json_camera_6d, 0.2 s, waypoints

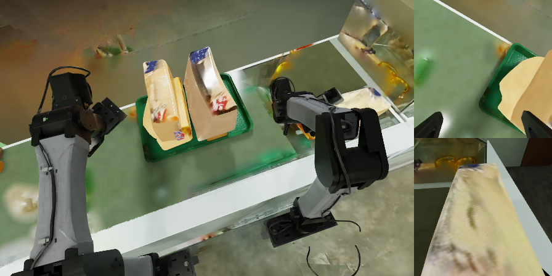R 392 -74 735, 93 -2 37, 19 87 -45, 76. L -291 -32 628, -22 -3 98, 66 -74 13, 92. Camera 770, -9 -44 -90
{"right": {"position": [0.392, -0.074, 0.735], "rotation": [0.310, -0.489, -0.815, 0.194, 0.872, -0.449], "gripper": 0.076}, "left": {"position": [-0.291, -0.032, 0.628], "rotation": [-0.718, -0.672, -0.182, 0.660, -0.740, 0.126], "gripper": 0.092}}

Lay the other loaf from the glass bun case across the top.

{"right": {"position": [0.355, -0.153, 0.687], "rotation": [0.287, -0.570, -0.769, 0.383, 0.805, -0.454], "gripper": 0.036}, "left": {"position": [-0.291, -0.033, 0.628], "rotation": [-0.715, -0.674, -0.184, 0.665, -0.737, 0.118], "gripper": 0.092}}
